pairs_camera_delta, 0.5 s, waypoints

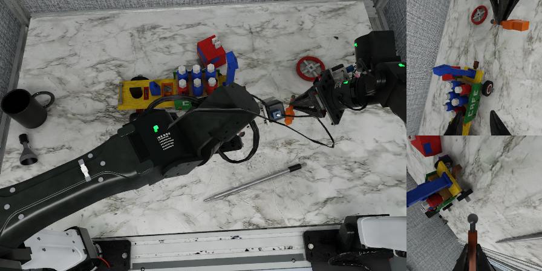R 211 -72 706, -67 9 74, 54 74 40, 8. L 54 -48 598, 36 -35 86, 31 92 24, 30. Camera 790, -1 -38 -93

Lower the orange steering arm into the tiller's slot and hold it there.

R: position x=-40 y=-16 z=-26 rotation rx=-7.6 ry=-9.7 rz=+5.3 grip=-8 | L: position x=+56 y=+4 z=-17 rotation rx=+6.5 ry=+3.3 rz=-1.4 grip=-1
